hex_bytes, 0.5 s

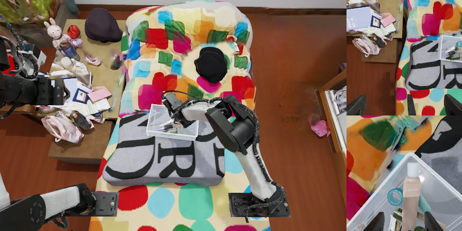R 72 858 436, 20 87 45, 57 28 -78, 48. L -349 471 306, 1 88 48, 100 -1 0, 94. Camera 964, 1 89 45, 100 -1 0

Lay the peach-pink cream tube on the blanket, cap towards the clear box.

8047FF80980F80980579B800800800800800800000
